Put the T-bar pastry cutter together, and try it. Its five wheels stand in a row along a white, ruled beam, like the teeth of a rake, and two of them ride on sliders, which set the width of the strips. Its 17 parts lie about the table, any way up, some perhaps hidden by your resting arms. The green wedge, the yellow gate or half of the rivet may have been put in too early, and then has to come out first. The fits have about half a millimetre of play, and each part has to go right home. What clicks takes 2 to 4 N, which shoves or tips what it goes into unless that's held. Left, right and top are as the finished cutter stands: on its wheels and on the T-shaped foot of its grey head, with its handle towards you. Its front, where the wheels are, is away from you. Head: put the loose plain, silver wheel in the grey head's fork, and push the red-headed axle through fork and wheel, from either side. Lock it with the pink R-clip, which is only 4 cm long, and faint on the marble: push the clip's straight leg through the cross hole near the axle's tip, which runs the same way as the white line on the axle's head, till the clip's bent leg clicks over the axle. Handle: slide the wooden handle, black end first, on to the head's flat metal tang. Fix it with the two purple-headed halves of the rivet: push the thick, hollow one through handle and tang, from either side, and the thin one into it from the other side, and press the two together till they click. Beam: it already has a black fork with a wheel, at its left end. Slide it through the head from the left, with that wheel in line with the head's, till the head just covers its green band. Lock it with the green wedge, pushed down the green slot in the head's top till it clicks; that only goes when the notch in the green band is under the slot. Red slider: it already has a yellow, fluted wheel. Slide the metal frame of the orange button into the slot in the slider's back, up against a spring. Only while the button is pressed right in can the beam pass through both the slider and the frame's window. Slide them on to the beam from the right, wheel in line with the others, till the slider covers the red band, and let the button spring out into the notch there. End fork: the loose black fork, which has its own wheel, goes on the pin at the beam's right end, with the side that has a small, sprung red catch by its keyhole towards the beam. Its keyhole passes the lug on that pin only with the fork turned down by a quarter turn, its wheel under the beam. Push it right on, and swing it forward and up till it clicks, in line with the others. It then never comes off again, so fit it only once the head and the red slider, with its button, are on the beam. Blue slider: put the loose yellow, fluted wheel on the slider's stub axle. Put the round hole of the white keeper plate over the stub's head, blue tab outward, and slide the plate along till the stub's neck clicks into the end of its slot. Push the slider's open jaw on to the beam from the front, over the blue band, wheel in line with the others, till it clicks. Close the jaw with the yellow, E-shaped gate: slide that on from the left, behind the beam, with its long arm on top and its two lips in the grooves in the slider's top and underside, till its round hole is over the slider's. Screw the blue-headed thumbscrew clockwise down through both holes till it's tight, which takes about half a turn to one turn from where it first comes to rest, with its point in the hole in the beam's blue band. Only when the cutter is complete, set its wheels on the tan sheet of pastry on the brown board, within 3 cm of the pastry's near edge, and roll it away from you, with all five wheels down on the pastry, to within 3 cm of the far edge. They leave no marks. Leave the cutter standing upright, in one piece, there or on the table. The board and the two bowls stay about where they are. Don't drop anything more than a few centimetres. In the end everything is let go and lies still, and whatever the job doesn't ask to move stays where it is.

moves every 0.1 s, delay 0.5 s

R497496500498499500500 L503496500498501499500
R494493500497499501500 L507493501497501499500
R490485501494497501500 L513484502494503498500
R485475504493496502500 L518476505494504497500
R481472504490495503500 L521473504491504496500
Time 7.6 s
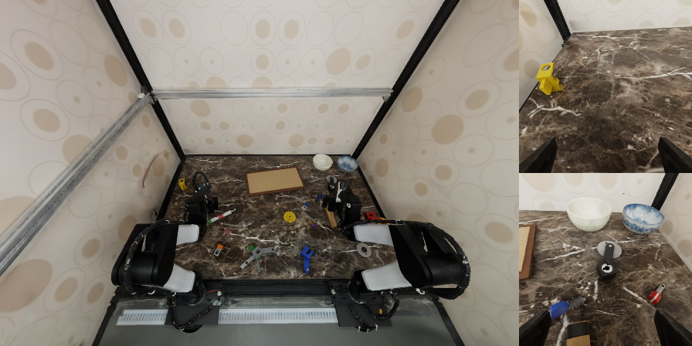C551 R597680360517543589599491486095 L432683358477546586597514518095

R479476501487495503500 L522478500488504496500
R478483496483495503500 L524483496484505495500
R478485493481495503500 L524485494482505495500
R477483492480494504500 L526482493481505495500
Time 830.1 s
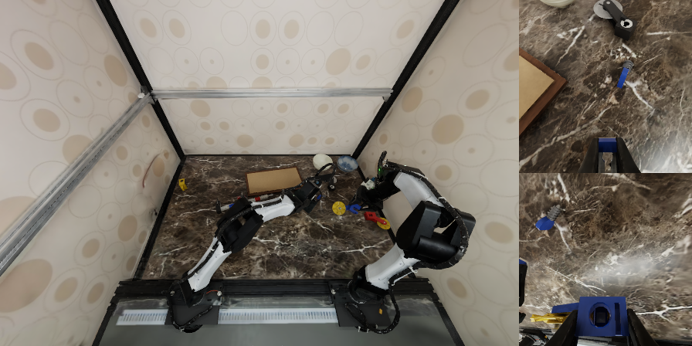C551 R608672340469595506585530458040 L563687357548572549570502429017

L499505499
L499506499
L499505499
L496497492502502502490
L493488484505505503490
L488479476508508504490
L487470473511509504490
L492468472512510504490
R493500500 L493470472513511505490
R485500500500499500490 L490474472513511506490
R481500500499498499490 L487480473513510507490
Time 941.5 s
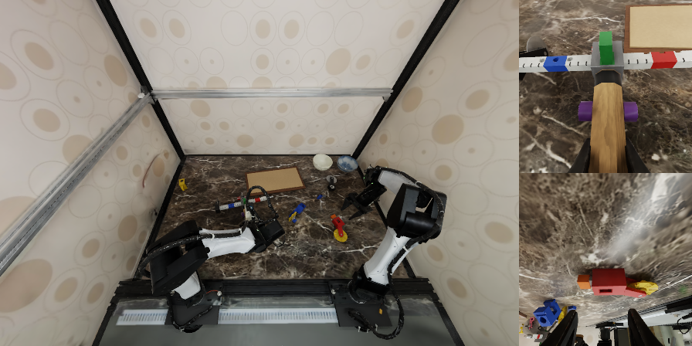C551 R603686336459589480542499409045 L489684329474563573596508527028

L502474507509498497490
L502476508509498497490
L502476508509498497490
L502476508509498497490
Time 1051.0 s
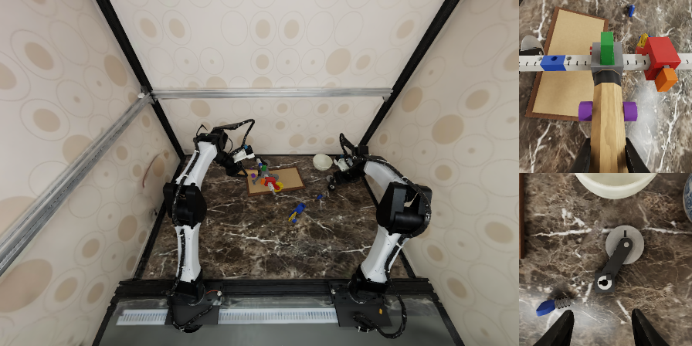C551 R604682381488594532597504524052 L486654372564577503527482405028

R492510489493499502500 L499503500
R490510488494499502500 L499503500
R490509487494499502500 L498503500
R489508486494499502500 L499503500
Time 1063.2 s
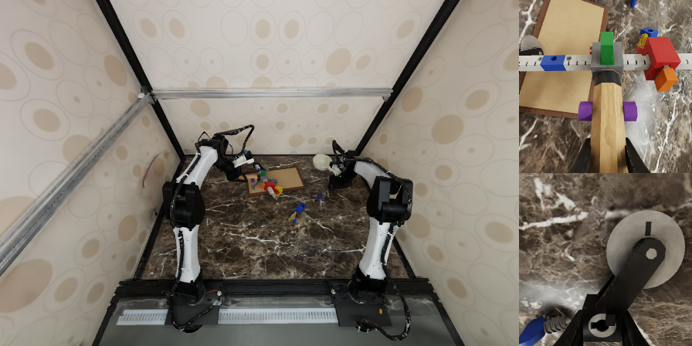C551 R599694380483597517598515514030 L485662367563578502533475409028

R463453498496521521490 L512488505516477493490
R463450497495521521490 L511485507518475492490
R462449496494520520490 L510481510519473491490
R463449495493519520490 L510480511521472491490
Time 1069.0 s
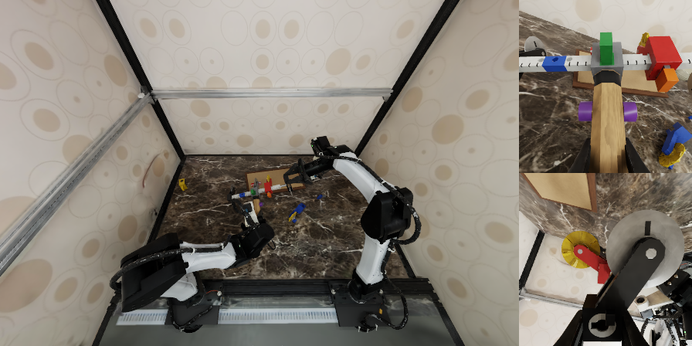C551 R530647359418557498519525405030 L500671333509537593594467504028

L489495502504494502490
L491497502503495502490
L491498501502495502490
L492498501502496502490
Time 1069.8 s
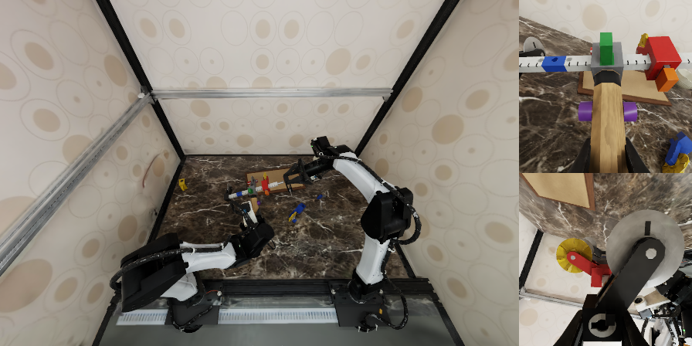C551 R530647358417556497519524405030 L498670334504533594594467508028

L492499501501496503490
L492500500501497503490
L493500500501497503490
L494500500501497502490
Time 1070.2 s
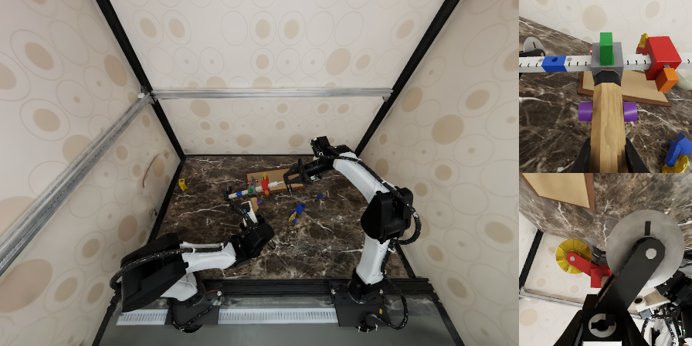C551 R530647358417556497519524405030 L498669334504533594594466508028

L494501500501497502490
L494501500500498502490
L494501500500498502490
L495501500500498502490
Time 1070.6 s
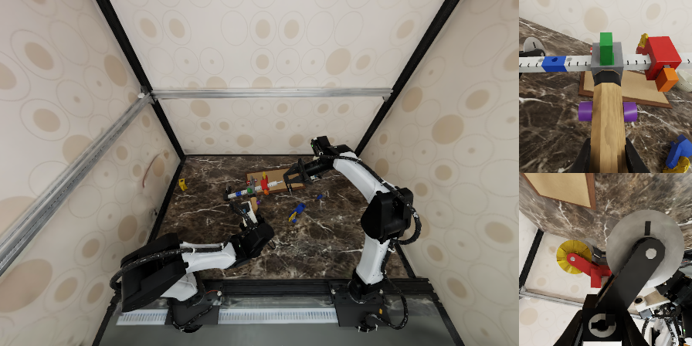C551 R530647359417556497519524405030 L497669334503532595594467508028

L495501500500498502490
L495501500500498502490
L495501500500498502490
L495501500500498502490
L495501500500498502490
L495501500500498502490
L496501499
L497501499
L498501499
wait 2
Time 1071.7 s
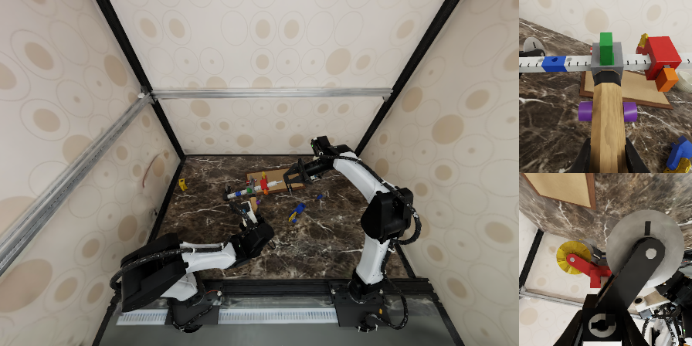C551 R530647359417556497519524405030 L497669334502532595594467509028

hold
hold
hold
hold
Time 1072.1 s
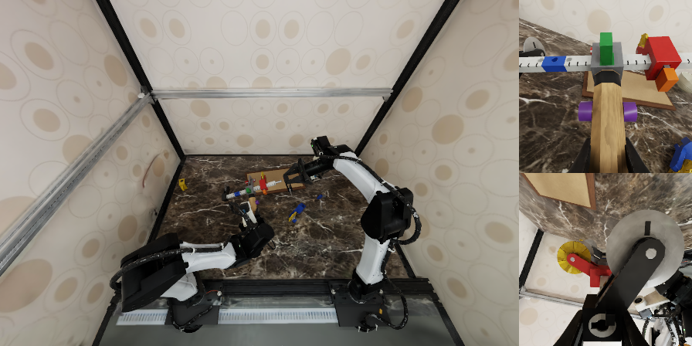C551 R530647359417556497519524405030 L496669334500532595594468510028

hold
R499500498500501499490
R498499497499502498490
R496498495499503498490
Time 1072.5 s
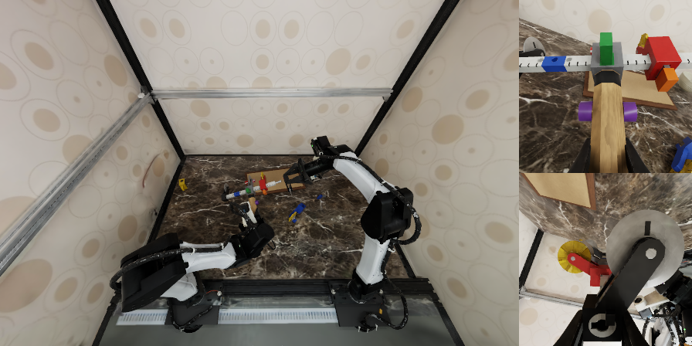C551 R530647359417556497519524405030 L496669334500532595594469511028

R496496494499504498490
R499496495500503499490
R501493496
R502492497
R502492497
R502491497
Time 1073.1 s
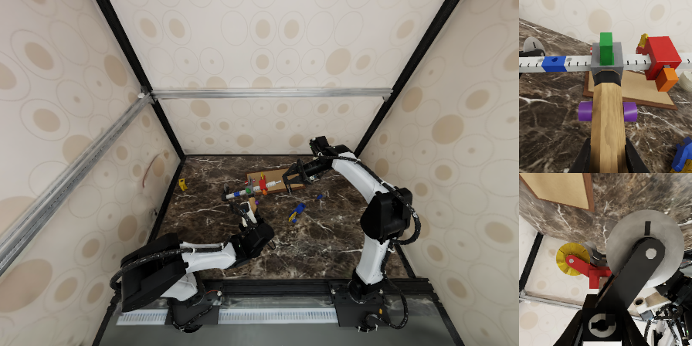C551 R528648358419558497518521404030 L496669334500532595594469511028

R502491496
R502491496
R502491496
R502491496
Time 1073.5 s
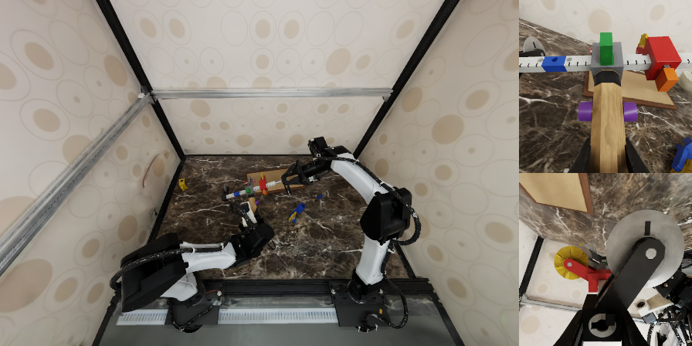C551 R528649358419559498517520403030 L496669334500532595594469511028

R502491496
R502493497
R501496498
hold
R501503500
R501503500
R501502500
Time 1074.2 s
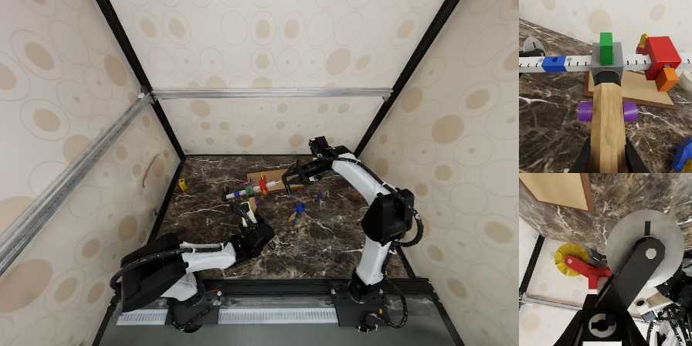C551 R528646357419558499517522404030 L496669334500532595594469511028

hold
hold
hold
hold
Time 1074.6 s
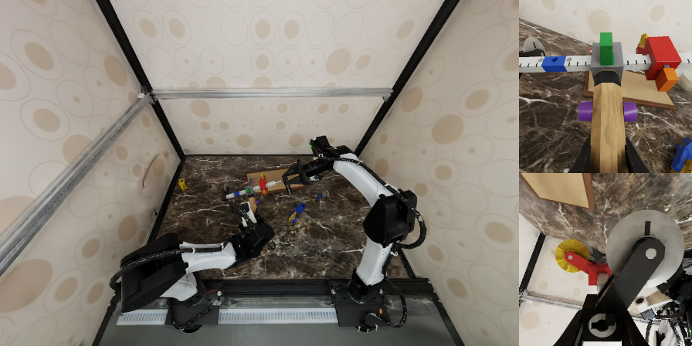C551 R528646357419558499517522404030 L496669334500532595594469511028

hold
R499503501
R497504502500499501490
R497503502
R497503502
R497503501
R497503501
R497503501
R497503501
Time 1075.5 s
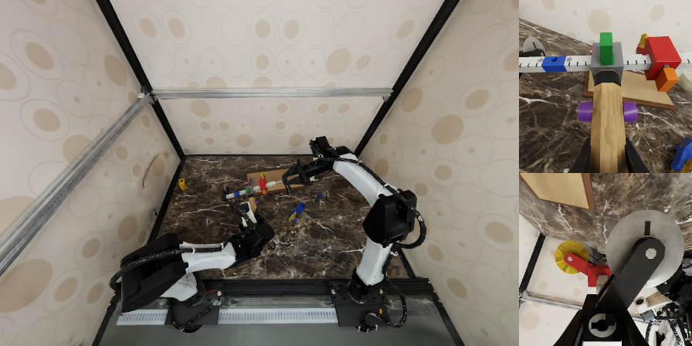C551 R528646357419558500517523404030 L496669334500532595594469511028

R497503501
R497503501
R497503501
R498503501
R498503501
R498503501
R498502501
R497503501
R496503501
R496503501
R497503501
R498504501
R499504501
R499503501
R499502500
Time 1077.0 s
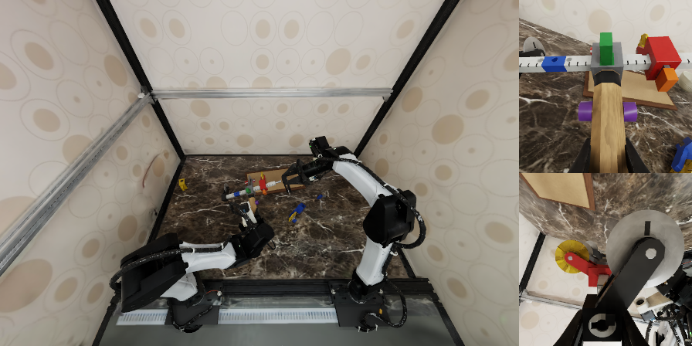C551 R528646357418558500517523404030 L496669334500532595594469511028

R499502500
R499502500
R499502500
R499502500
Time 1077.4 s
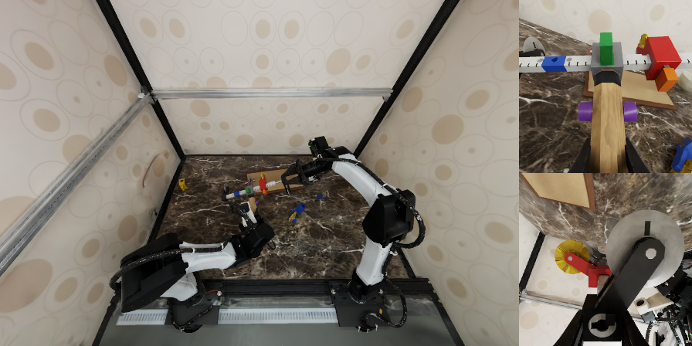C551 R527647357418558500517523404030 L496669334500532595594469511028

R499502500
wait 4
R498501500
R496502500500500501490
R496502500
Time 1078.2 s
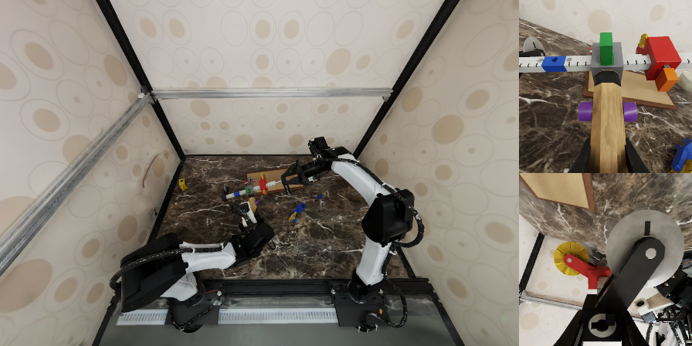C551 R527647357418558499517522404030 L496669334500532595594469511028

R497502500
R499503499
R500503498
R500503498
R500503498
R500502498
R500502498
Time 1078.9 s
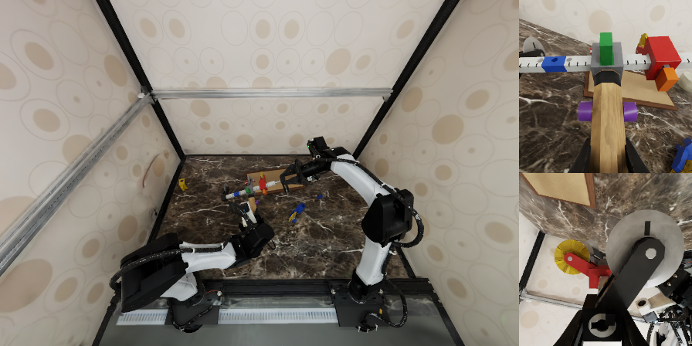C551 R526647358418557499517523404030 L496669334500532595594469511028

R500502498
R500502498
R500502498
R501502499
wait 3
R499501500
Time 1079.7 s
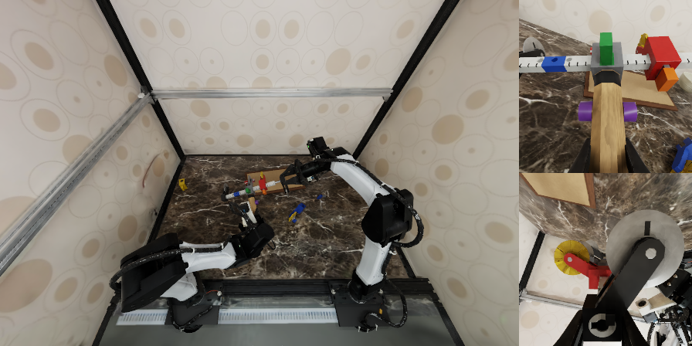C551 R526647358418557499517523404030 L496669334500532595594469511028

R496502501499499500490
R496502501
R497501501
R498498501
R499496501
R499495501
R499495501
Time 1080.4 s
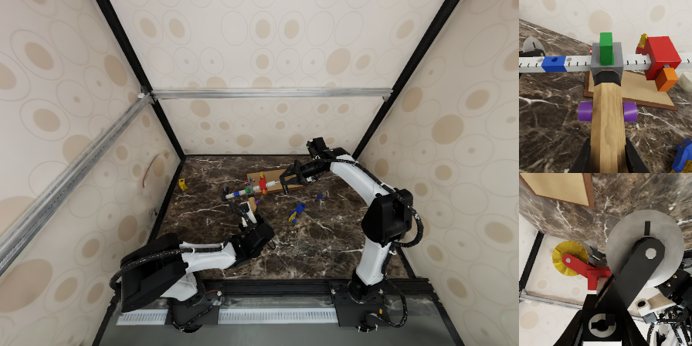C551 R525649357418557498517522404030 L496669334500532595594469511028

R499495501
R499495501
R499496501
R500496501
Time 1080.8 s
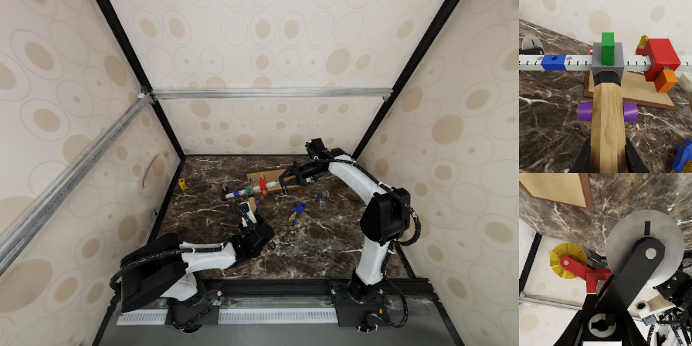C551 R525649357418557497518521404030 L496669334500532595594469511028

hold
hold
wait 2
R498500500
R495502500
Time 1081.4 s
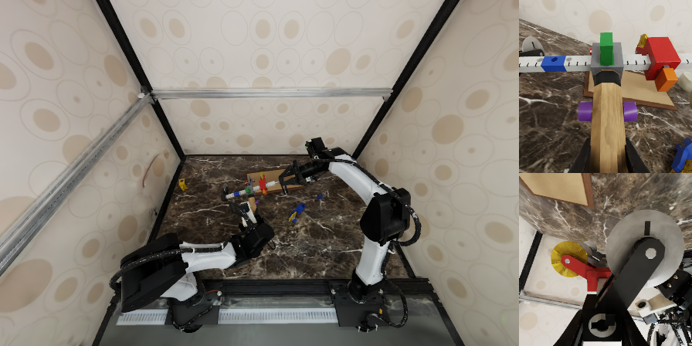C551 R525648357418557498518522404030 L496669334500532595594469511028

R493503500
R491504500
R491505500
R491506500
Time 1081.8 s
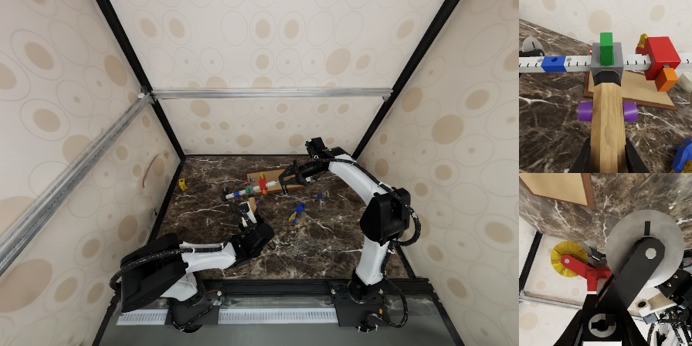C551 R525648358418557498518522404030 L496669334500532595594469511028

R491507500
R490508499
R489509498
R488510497
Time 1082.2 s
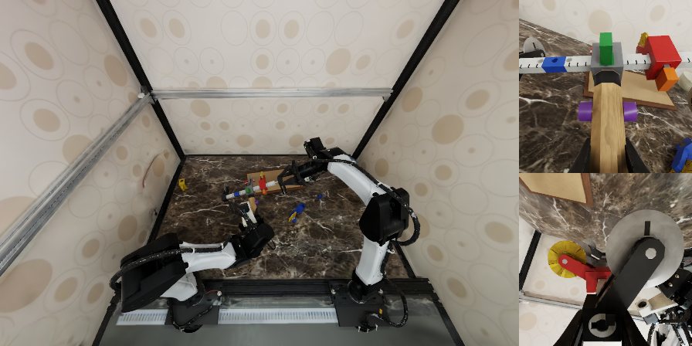C551 R523648357417556497518522404030 L496669334500532595594468511028

R490509497
R492508498
R495507499
R496507499
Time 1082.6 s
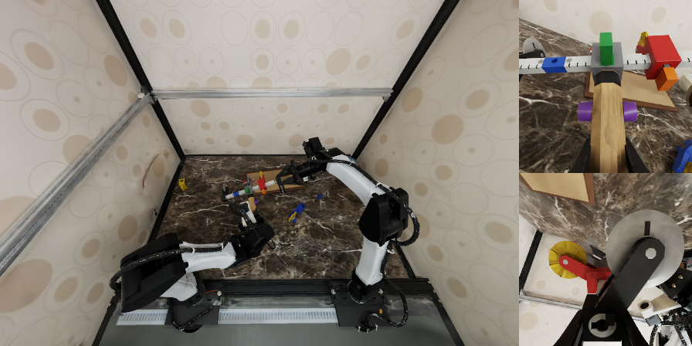C551 R522648358417556498517522404030 L495669334499531595594468512028

R496506499
R496506499
R496507499
R496506499
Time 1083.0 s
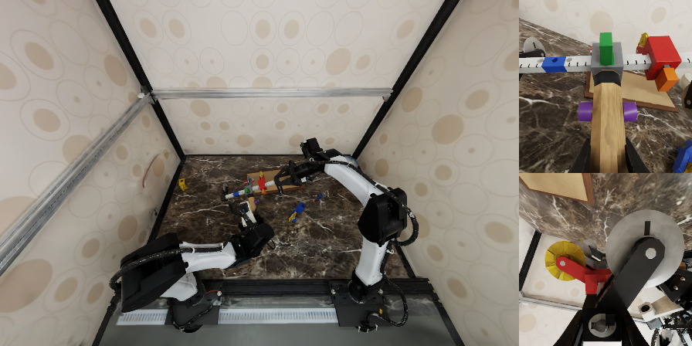C551 R520649357418557498517522404030 L495669334499531595594468512028

R496506499
R496506499
R496506499
R496506499
R496505499
R497504499
R498502499
R498502499
R498502499
R498502499
R498502499
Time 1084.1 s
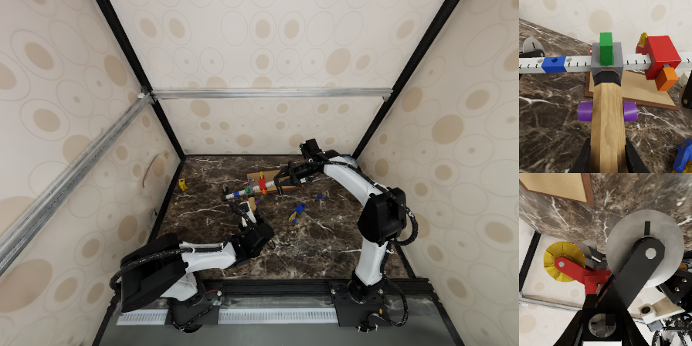C551 R520650357418557498517522404030 L495669334499532595594469511028

R498501499
R498501499
R498501499
R498501498
R498501498
R499501498
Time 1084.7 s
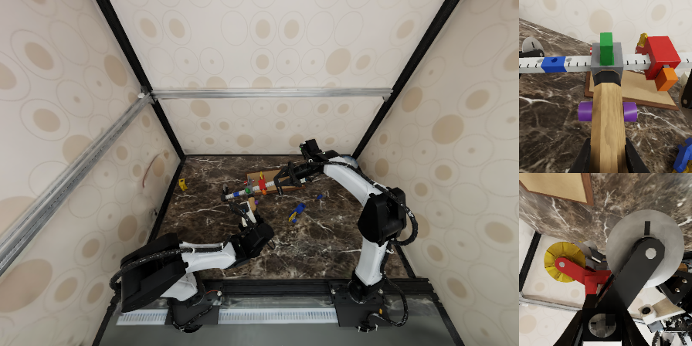C551 R519650357418557498517522404030 L495669334499532595594469511028

R499500498
R499500498
R498501498507497500490
R497501497515494501490
R497500497521492502490
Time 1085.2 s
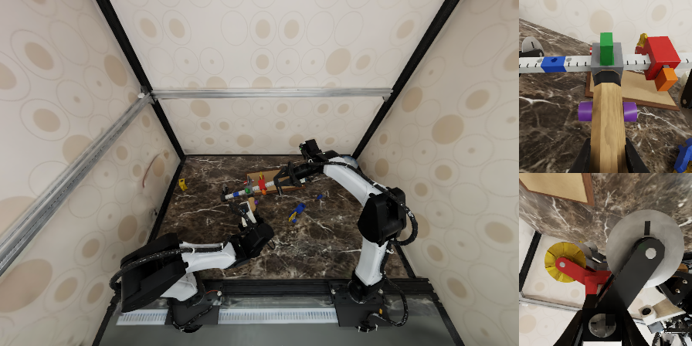C551 R519650357418557498517522404030 L495669334499532595594469511028

R498495497526491502490 L503497501
R498493498529490502490 L504495502
R498493498530490502490 L504495502
R498493498530490502490 L504495502
R498493498530490502490 L504495502
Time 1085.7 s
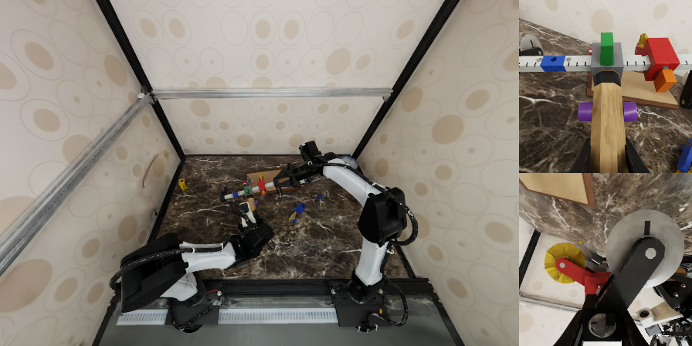C551 R519653357417555499520529406030 L494670334498533594595471512028

R498493498530489501490 L504495502
R498493498531489501490 L504495502
R498493498531489501490 L503495502
R498493497531490502490 L503495502
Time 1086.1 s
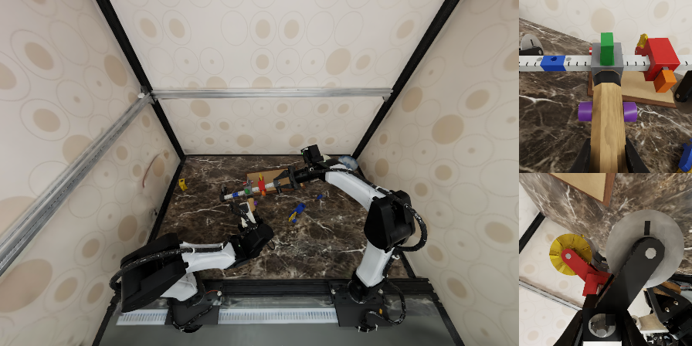C551 R519653357415552506526551418030 L494670334498533594595471512028

R498494498530489502490 L503495502
R498494497530489502490 L503495502
R498494498530489502490 L503495502
R499495497530489502490 L504495501
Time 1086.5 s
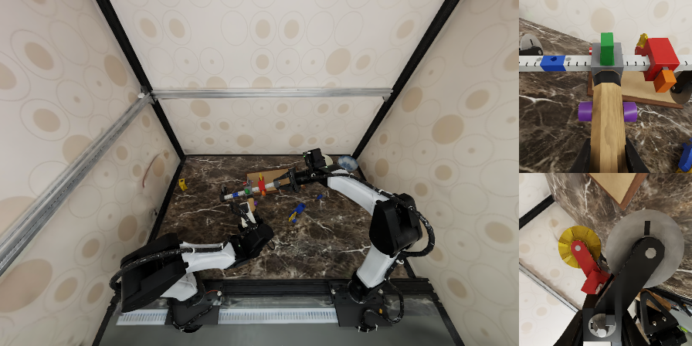C551 R519653357413548511531571436030 L494670334499533594595471512028

R500495497530489502490 L504495501
R500495497530489502490 L504496501
R500495497530489502490 L504496501
R500496497530489502490 L504496501
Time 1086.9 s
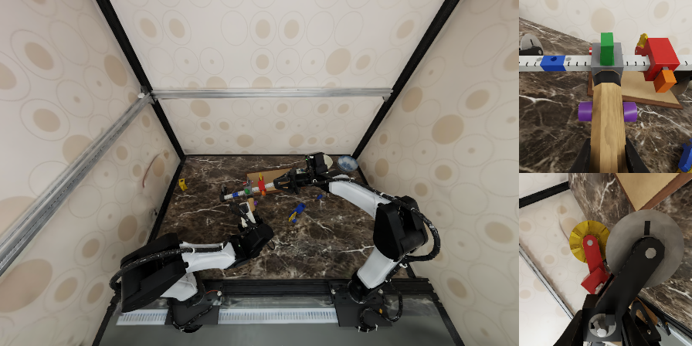C551 R519653357411542515533585459030 L494670334498533594595471512028

R500496497530489502490 L504496501
R500496498530489502490 L504496501
R500496498530489502490 L504496501
R500498497530489503490 L503497501
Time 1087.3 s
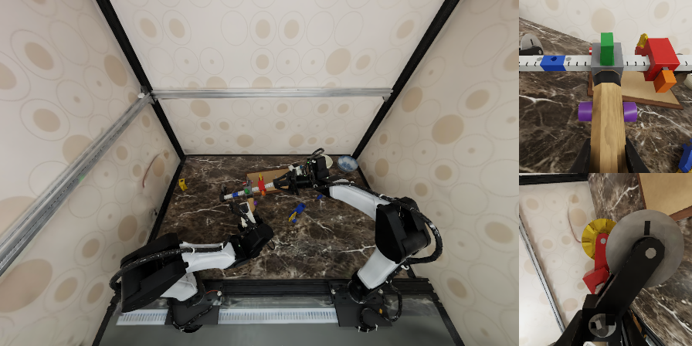C551 R519653357408536517533593485030 L494670334498533594595471512028

R500500497522491502490 L502498501
R499501497513493501490 L502499500
R499502497507495500490
R499503497503497500490
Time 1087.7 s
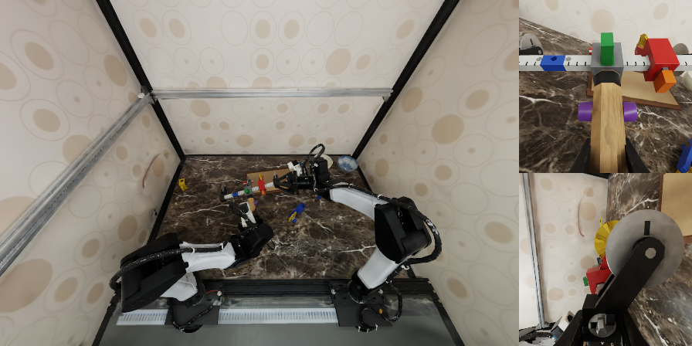C551 R519653357406529517531594513030 L495670334499532595594469512028

R500503497502497500490
R500504497
R500505497
R500505497
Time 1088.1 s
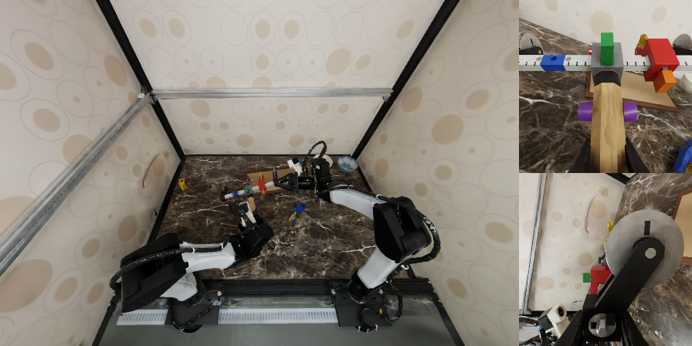C551 R519652357404524517528591531030 L495669334499531595594468512028

R499505497
R499506496 L501502499
R499506496 L501502499
R499506496
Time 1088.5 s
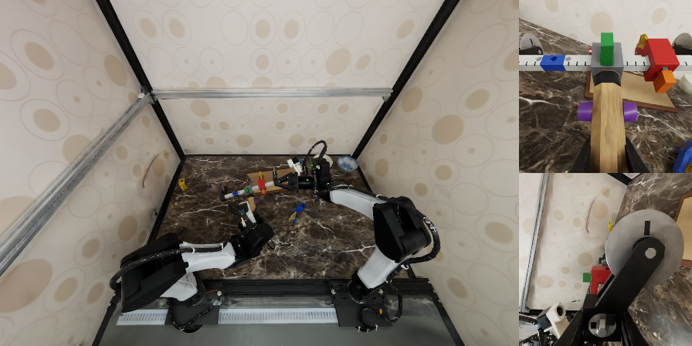C551 R519651357404524517528590533030 L495669334499531595594468512028

R499506496
R499506496 L500502499
R499505496
R499505497
R500504497
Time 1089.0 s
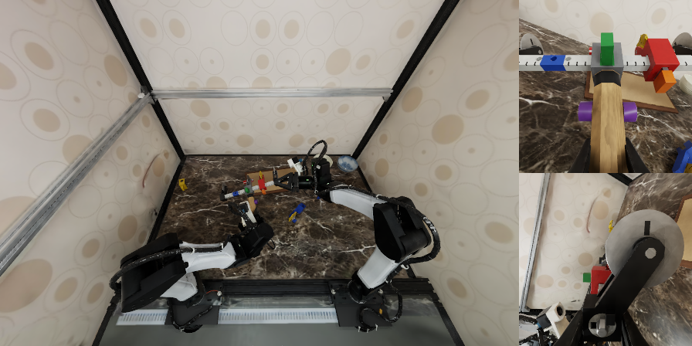C551 R520651357404523517528590533030 L495669334499531595594468512028

R500503497
R500503497
R500503497
R499503497498499499514
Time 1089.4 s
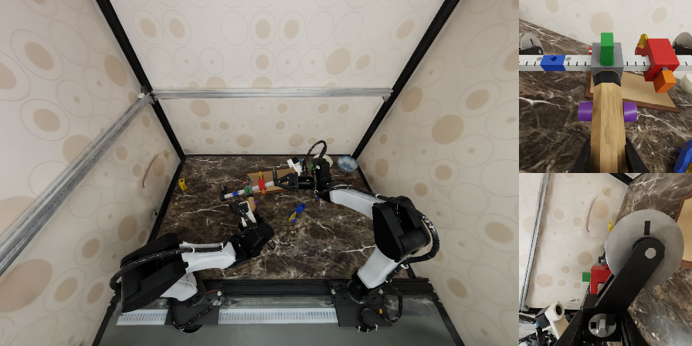C551 R519652357404524516528590534030 L495669334498531595594469512028

R499503497498499499511
R499503497498499499510
R504498502 L488504502500496502490
R508495507502504500500 L476509503500491504490
R507495508501504500500 L478509502500492504490
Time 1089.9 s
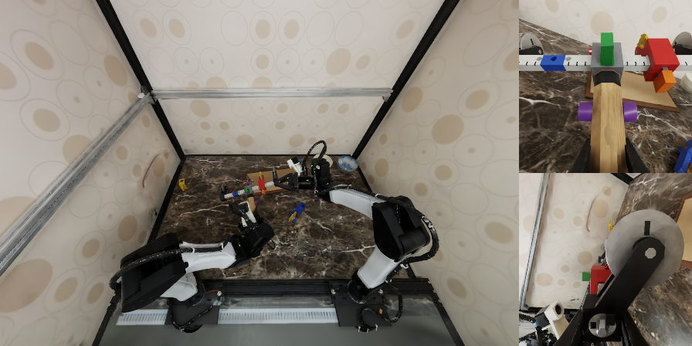C551 R519652357404523516528590534030 L495669334498531595594469512028

R507495507501504500500 L478509502500492504490
R507494508502504500500 L478509502500492504490
R507494508502504500500 L477509502500492504490
R507494508502504500500 L477509502500492504490
